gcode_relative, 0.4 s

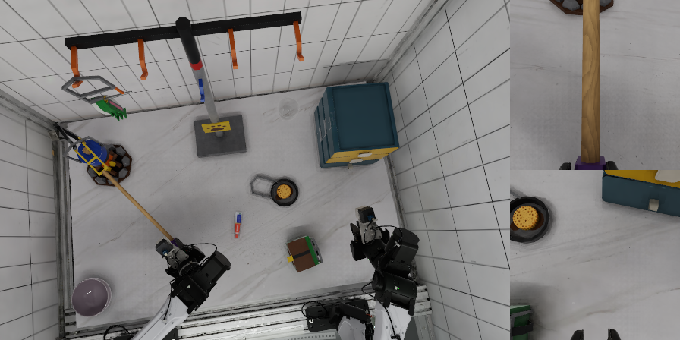R 268 -363 192, 63 12 -77, 18 -98 -1, 17. L 293 162 125, 69 42 -59, 56 -83 6, 20. Camera 283 -74 1164, 19 -3 -98, -14 -99 0

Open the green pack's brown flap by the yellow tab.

T1 G91 G1 X0.0 Y0.0 Z0.0 A0.0 B0.0 C0.0 S17.1
T2 G91 G1 X0.6 Y-0.4 Z0.1 A0.0 B0.0 C-0.2 S9.1
